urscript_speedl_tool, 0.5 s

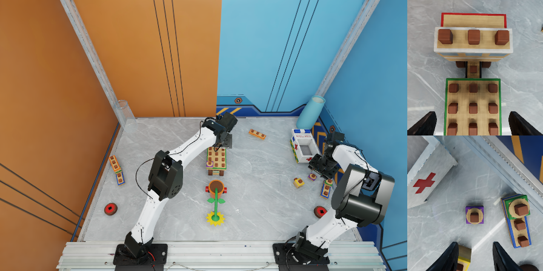R 518 795 448, 16 97 16, 68 1 -74, 41. L 60 743 589, 3 86 51, 100 0 -6, 85. Camera 871, -1 76 65, 100 1 0

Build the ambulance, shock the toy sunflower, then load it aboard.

speedl(in_tool([0.000, 0.000, -0.002, 0.01, 0.00, 0.00]), a=5) # right
rq_move(144) # right
speedl(in_tool([0.000, 0.001, 0.000, 0.00, 0.00, 0.00]), a=5) # left
rq_move(26) # left
